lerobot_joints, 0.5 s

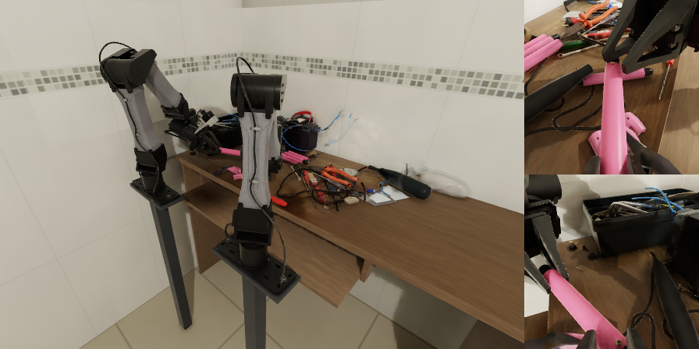R joints 33 100 29 55 -39 -9, 278 78 109, 30 93 -22, 95 -31 -5, 24. L joints 25 82 34 -41 67 89, 238 178 96, 40 -83 -40, -90 -44 1, 19. Camera -314 -545 490, 64 59 -49, 68 -74 0
{"right_j1.pos": 32.6, "right_j2.pos": 100.3, "right_j3.pos": 29.3, "right_j4.pos": 54.8, "right_j5.pos": -38.5, "right_j6.pos": -8.5, "right_grip.pos": 26, "left_j1.pos": 25.4, "left_j2.pos": 81.8, "left_j3.pos": 34.0, "left_j4.pos": -40.7, "left_j5.pos": 67.0, "left_j6.pos": 89.1, "left_grip.pos": 20}

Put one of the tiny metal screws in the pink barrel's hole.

{"right_j1.pos": 40.2, "right_j2.pos": 94.2, "right_j3.pos": 47.1, "right_j4.pos": 13.3, "right_j5.pos": -22.4, "right_j6.pos": -12.3, "right_grip.pos": 26, "left_j1.pos": 37.8, "left_j2.pos": 85.6, "left_j3.pos": 35.9, "left_j4.pos": -44.2, "left_j5.pos": 65.5, "left_j6.pos": 95.0, "left_grip.pos": 0}
